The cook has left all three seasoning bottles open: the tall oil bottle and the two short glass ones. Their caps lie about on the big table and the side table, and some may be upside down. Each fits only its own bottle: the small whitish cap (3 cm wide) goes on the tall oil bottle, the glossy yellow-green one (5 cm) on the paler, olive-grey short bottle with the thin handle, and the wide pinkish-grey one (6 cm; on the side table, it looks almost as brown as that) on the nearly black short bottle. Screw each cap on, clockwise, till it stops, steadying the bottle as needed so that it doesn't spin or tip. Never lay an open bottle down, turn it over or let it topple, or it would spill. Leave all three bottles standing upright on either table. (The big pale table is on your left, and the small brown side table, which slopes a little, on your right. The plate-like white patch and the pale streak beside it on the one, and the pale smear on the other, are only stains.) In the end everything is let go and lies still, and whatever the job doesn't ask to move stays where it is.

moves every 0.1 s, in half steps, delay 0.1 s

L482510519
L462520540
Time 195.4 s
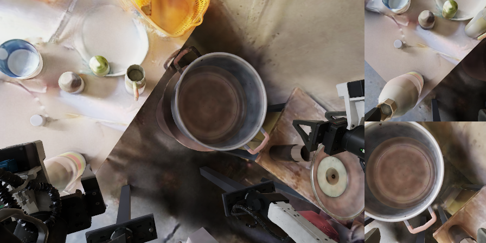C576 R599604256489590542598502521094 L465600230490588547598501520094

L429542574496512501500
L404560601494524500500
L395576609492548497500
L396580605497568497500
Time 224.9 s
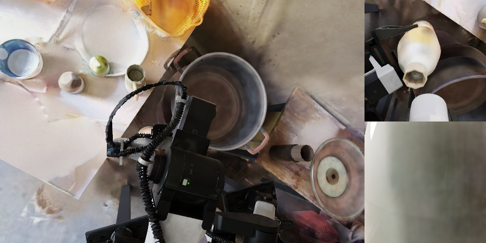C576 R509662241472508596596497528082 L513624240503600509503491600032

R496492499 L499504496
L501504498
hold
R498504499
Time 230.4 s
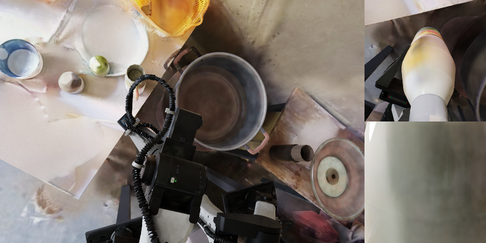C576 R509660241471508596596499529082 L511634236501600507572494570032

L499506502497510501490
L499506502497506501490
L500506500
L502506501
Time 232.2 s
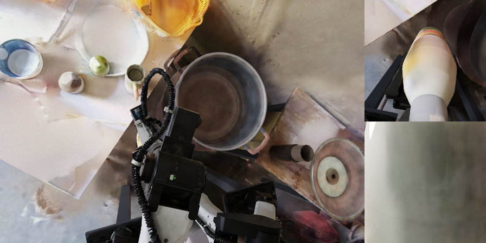C576 R509661241472508596596497529082 L510635236500600506592497540032

L497502501502626507490
L497500501502628507490
R500496500 L497500501502630507490
R500496500 L499500502502596505490
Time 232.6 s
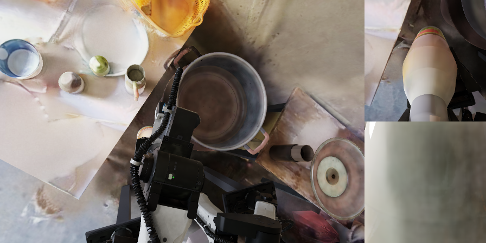C576 R509661241472508596596497529082 L510635236500600506598501482032

R500496500 L499500502501562503490
R500496500 L499500502501534503490
R500496500 L499500502502522501490
R500496500 L500500500502514501490
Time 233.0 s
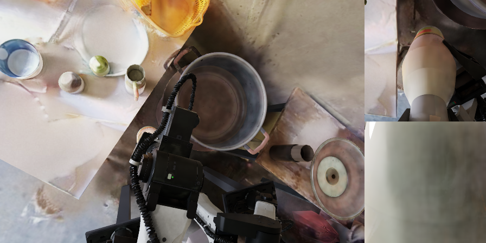C576 R509661241472508596596497529082 L510635236500600506589502455032

R500496500 L499500502502510501490
R500496500 L499500502502508501490
R500496500 L499500502502508501490
L499500502502506501490
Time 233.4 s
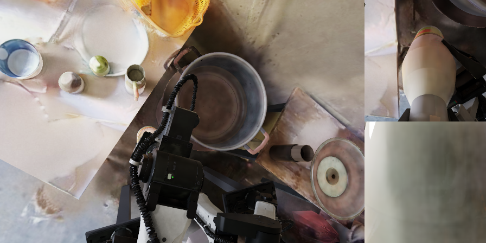C576 R509661241472508596596497529082 L510635236500600506588502452032

R500496500
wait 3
L499500502501538503490
R498496499 L497500503502572505490
R498496499 L497500503502568505490
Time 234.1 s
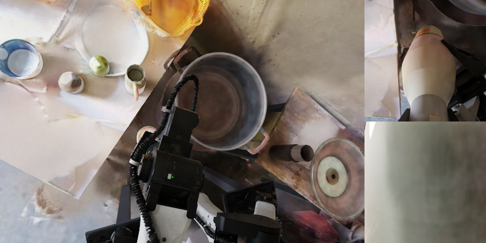C576 R510661241472508596596496528082 L510635236501600506586502448033

R496496501 L495500502502558505490
R491496497497496508490 L494500500502546507490
R489498496497494508490 L494500500502540507490
R489498496497494508490 L494500500502536507490
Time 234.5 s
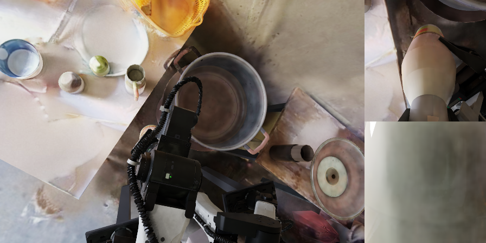C576 R511661242475508596596494526082 L510635236503600506579501439033

R489498496497494508490 L494500500502534507490
R489498496497494508490 L494500500502534507490
R489498496497494508490 L494500500502532507490
R489498496498494506490 L492500499502532507490
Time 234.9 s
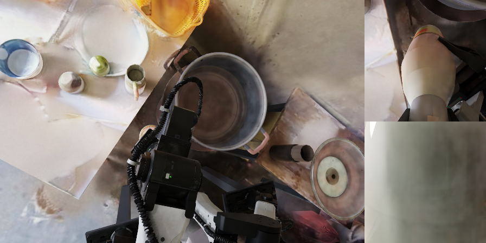C576 R511661242475508596596494526082 L510635237503600506578501438033

R491498497498494506490 L494500500502532507490
R491498497498496506490 L494500500502530507490
R492498497 L494500500502528507490
R494498498 L494500498502524505490
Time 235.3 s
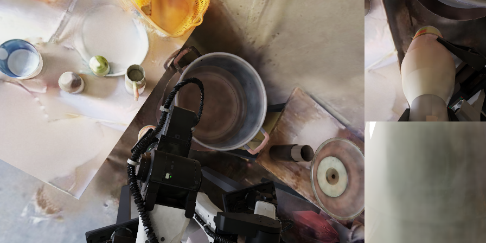C576 R510661242473508596596496527082 L510636237503600506576502435033

R496498499 L496498499501522504490
R498496499 L496498499501520504490
R500496500 L498498499501518503490
R502496501 L498498499501516503490
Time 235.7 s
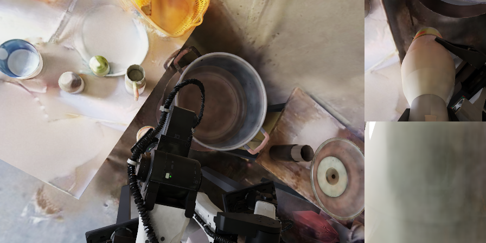C576 R509661241471508595596498529082 L510636237502600506573503432033

R502496501 L498498499501514503490
R502496501 L498498499501512503490
R502496501 L498498499501510503490
R502496501 L498498499501508503490
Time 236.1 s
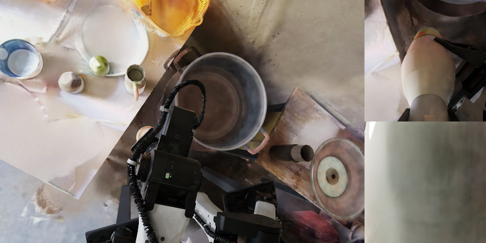C576 R509661241471508595596498529082 L510636237502600506571503430033

R502496501 L498498499501508503490
R502496501 L498498499501506503490
R502496501 L498498499501530503490
R502496501 L498498499501552504490
L498498499501548504490
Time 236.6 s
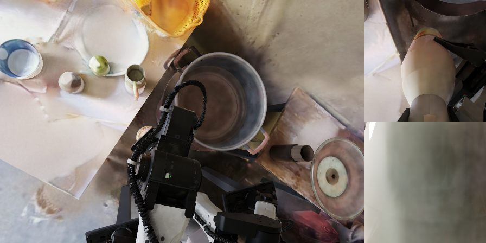C576 R509661241472508596596498529082 L510636237502600506568503427033

L498498499501534504490
L498498499501520503490
L498498499501508503490
hold
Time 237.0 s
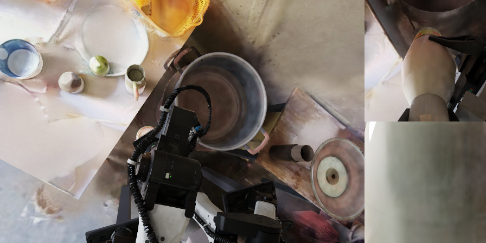C576 R509661241472508596596499528082 L510636237501600506553504415033

L498498499501522503490
L497498501501546504490
L497498501501542503490
L497498501501532503490
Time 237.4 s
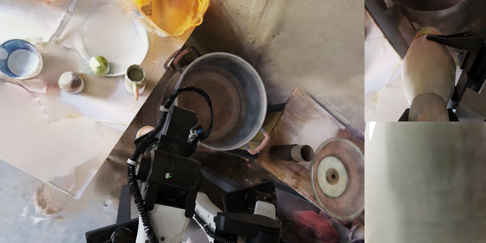C576 R509661241472508596596498528082 L509636237501600506544505410033

L498498499501522503490
L498498499499514502490
L498498499500510500490
L498498499500508500490
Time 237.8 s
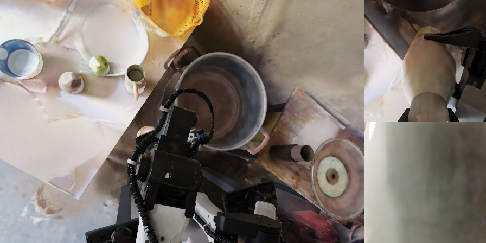C576 R510661241473508596596498527082 L509636237501600506537505407033

L498498499500508500490
L498498499500508500514
L498498499500506500509
L500498500500506500508
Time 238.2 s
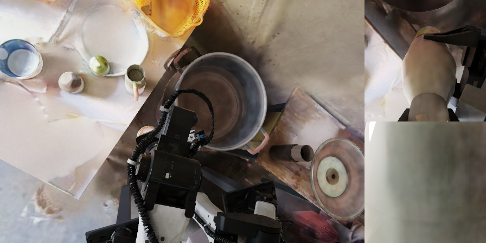C576 R509660241471508595596499529082 L509636237500600506532506405037

R511512506499506496490 L506496502499490496500
R517512511501508496490 L507496505502484494500
R517510511501508496490 L509496505502482494500
R516510510501508496490 L507496505502482494500
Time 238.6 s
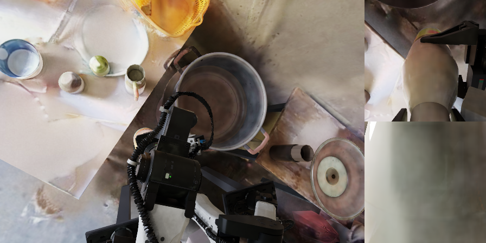C576 R507659240468508594595500532082 L508636236498600506525506403042

R512510507499506496490 L507496505502484494500
R511510504501506496490 L509496505502484494500
R511510504501506496490 L507496505502484494500
R511510504499506496490 L507496505502484494500
R509510503 L507498505502488494500
R508510503 L507496505502490494500
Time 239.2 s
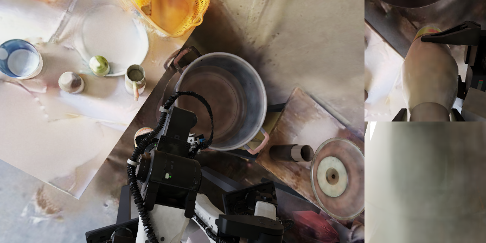C576 R508659240469508595595498531082 L508636236498600506529506404042

R506510502 L507496505502492494500
R506512502 L507496505501496496500
R504512501 L505498504
R504512501 L505496504
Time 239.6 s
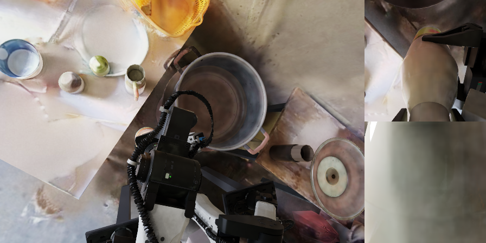C576 R508659240470507595595499530082 L508636236499600506532506405042

R502512501 L505498504
R502512501 L505498504
R502512501 L503498503
R500512500 L501498503
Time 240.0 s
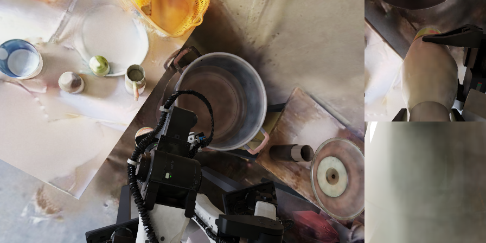C576 R508659240471507595596499529082 L509636236499600505532505405042

R500510500
R500510500
R500510500
R500510500
R500510500
R500510500
R500510500
R500510500
R499508497
R499508497
R499508497
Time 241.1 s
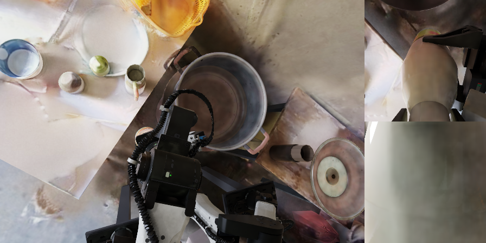C576 R509659241471507595596500529082 L509636237500600506532505406042

R499508497
R501504498 L498496499
L496496499
L496498499
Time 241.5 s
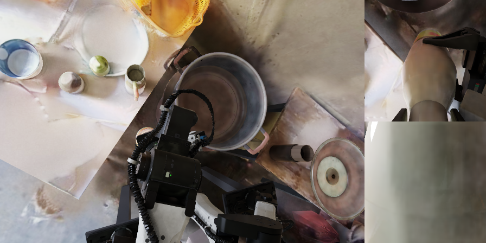C576 R509660241471508595596498529082 L510636237501600506532505405042

L494498498
L494498498
L494490500504498501500
L494480500508498501500
L496464501513498498500
L495450502520500497500
L493426502529498496500
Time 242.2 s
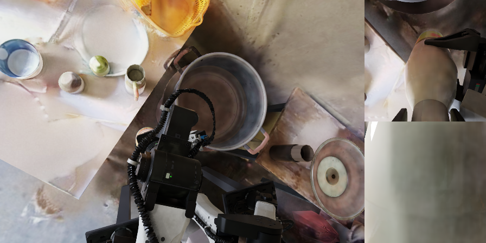C576 R508661241471508595596498529082 L510635237502600508532507406042

L493410502534498493500
R501474498499490502490 L483424528529472489500
R499450497499482502490 L475444553522448487500
R485412476497466501490 L455478594514412479500
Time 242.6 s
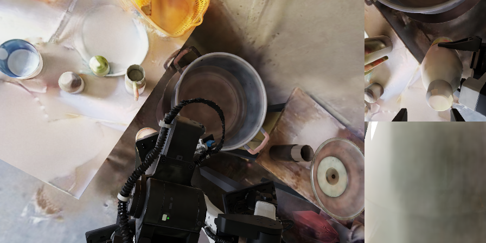C576 R508661240469509594595497532082 L509623240506597523537519409042

R466374458497454503490 L444502626510388472500
R443368428496442505490 L444522643508378465500
R429386408497436501490 L451522653514374460500
R406424400498432493490 L467518639520388463534
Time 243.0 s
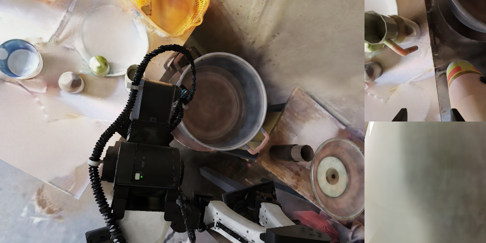C576 R505642235451508587587502549082 L501623256503596526578514440042

R386446404498430489490 L479518624523402466534
R361452431499430491490 L488514593520426473519
R345442452499430502490 L492510576518442479500
R332444465499428508490 L492500557516462485500
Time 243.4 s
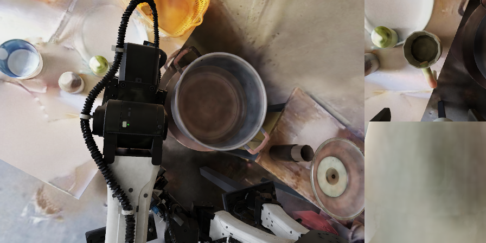C576 R489636223426515566567498575082 L498628271502595532598505480075

R330466475502428507490 L491494542514476490500
R340488478502430505490 L492494533513486494500
R348490473502430507490 L494494530512490496500
R369482468503446510490 L494496528511492498500
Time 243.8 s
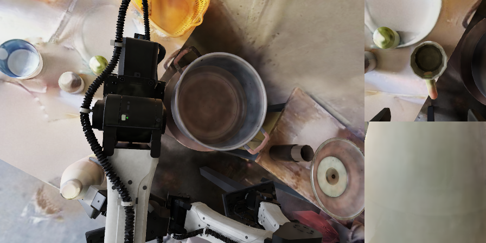C576 R464636221410517540540500591082 L497628273502594534600501490075

R388470468503460514490 L494496528511494498500
R427466473505476517490 L494498523509496499500
R454468481504484518490 L496500516504496499500
R474464489505490517490 L499502508
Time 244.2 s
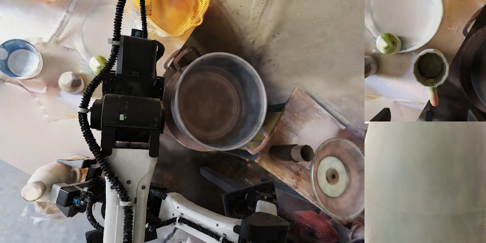C576 R450641219405520524524501597082 L497627276502593538600501493075

R479458493504492518490 L501502504
R480458491504494518490
R480458491504494518490 L500496500
R481458493504494518490
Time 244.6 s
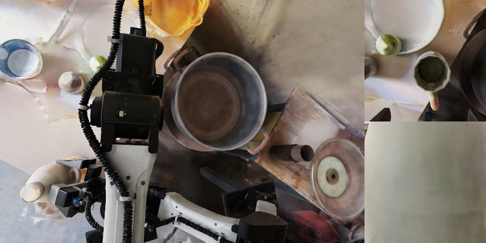C576 R450642219405520523523501597082 L497628277502593538600500494075

R482458496504494518490
R485458495505494517490
R489460496503496514490
R492460497503498514490
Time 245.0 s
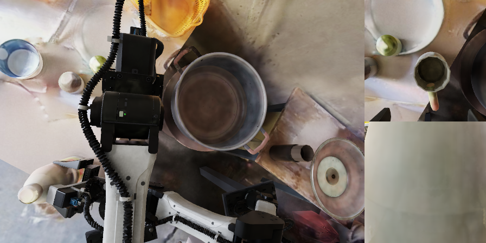C576 R448641218404518521521501598082 L497628277502592538600500494075

R494464500502500511490
R497472501503500510490
R499484502
R501492503
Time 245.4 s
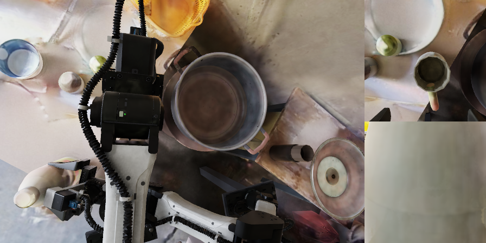C576 R447637218403512520520501598082 L497628277502592538600500494075

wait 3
R500508500
R497516501499502497490
R496526501498500495490
R493538502498502493490
R492544504498502493490
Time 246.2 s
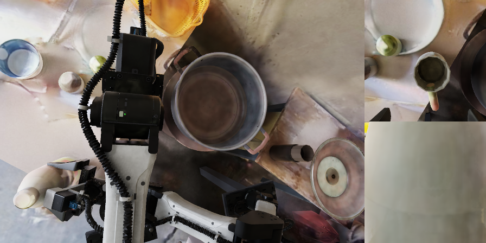C576 R447637218403512520520501598082 L497628277502592538600500494075

R494546504497502490490
R496536505498502493490
R498522506
R499514504499502497514
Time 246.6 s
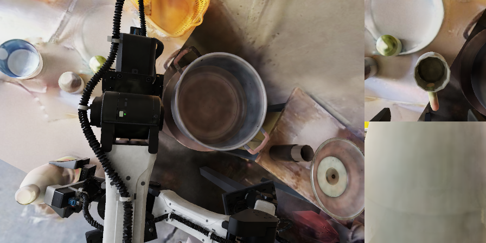C576 R446642218403514520520501598082 L497628277502592538600500494075

R499512504499502497513
R499514502499502497512
R506546502497502486500
R511582500493502472500
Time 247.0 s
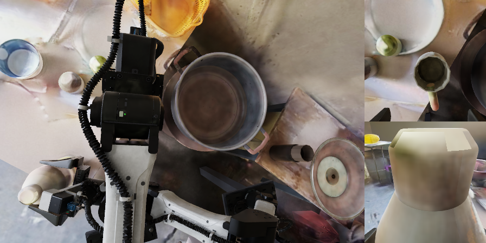C576 R444632218402503520520501598093 L497628277502592538600500494075

R511586500494502470500
R520578499493502472500
R529568498493502472500
R547540494494500476500
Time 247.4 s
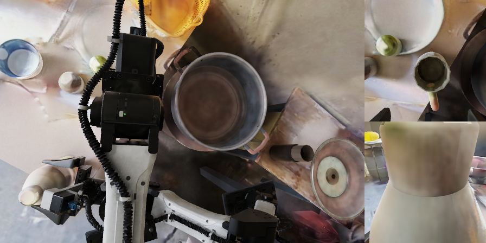C576 R445636218402507520520501598093 L497628277502592538600500494075

R559500489497500484500
R575470487498500493500
R581456482
R598464499498510495500
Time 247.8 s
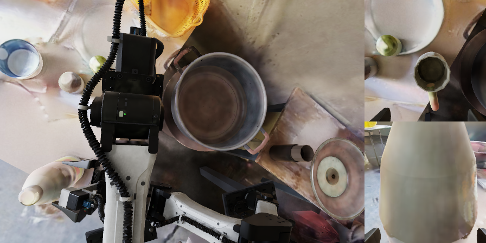C576 R455640216403515520520501598093 L497628277502592538600500494075

R613474517497518490500
R633478550493534483500
R648482583492550476500
R662496610486564469500 L503496514
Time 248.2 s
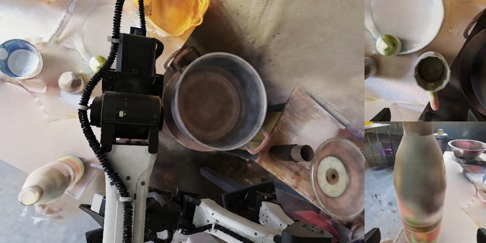C576 R472634217405517526526500596093 L497628277502593538600500494075

R669514616481570463500 L507492528
R674532612474570459490 L506512532496502499500
R680546608471570456490 L502546524487502500500
R692552593467570456494 L502578513477502500500
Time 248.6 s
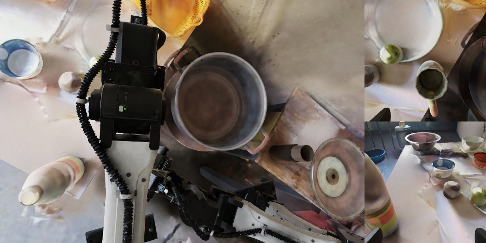C576 R495627234419526552555502584087 L497625281502591541600500494075

R701554579464570457500 L503588514474502501500
R710554555462568459500 L503584514476502502500
R715554540459568460500 L504578512478502501500
R720554520456568463500 L502562507481502500500
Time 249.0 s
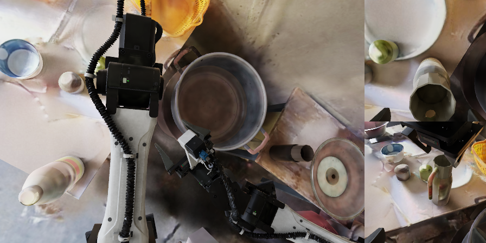C576 R521626248443542571579504561084 L497636284502595530600500494075

R722552508455568465500 L501550504485502501500
R724544498454568468500 L502534501489502500500
R722534491454568473500 L503524497492502499500
R719522483455568477500 L501520496494502500500
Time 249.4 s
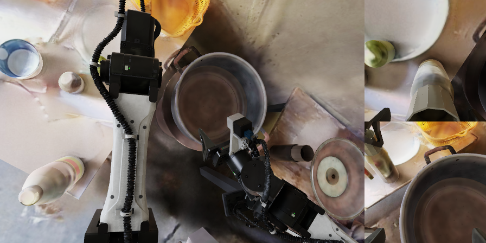C576 R552629253473560576595504531084 L497641286501596526600500494075

R713516475454566481500 L501518498494502500500
R704518453452562487500 L501520496494502500500
R693520431449558494500 L501520496494502500500
R676520400449554501500 L501520496494502500500
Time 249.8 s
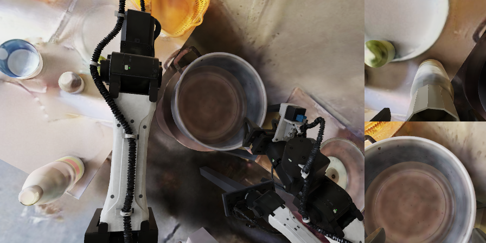C576 R585629255505572570600501492084 L497642286501597526600500494075

R664518381450550503500 L501516496
R641516362450544508500 L501510496
R625516354452542510500 L501504498
R591516365455532513500
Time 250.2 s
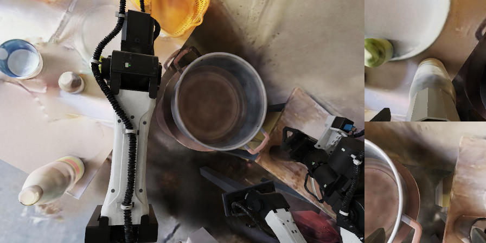C576 R616629243525582552590499457084 L497644286501597524600500494075

R564516381460522517500
R531516409467508516500
R511514429474498514500
R489514454480490514500
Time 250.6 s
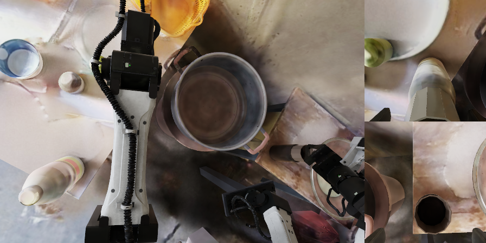C576 R632629229532588536579496439084 L497644285502597524600500493075

R481510465485490512500
R476508472487492512500
R475506474488494510500
R478506473488496510500
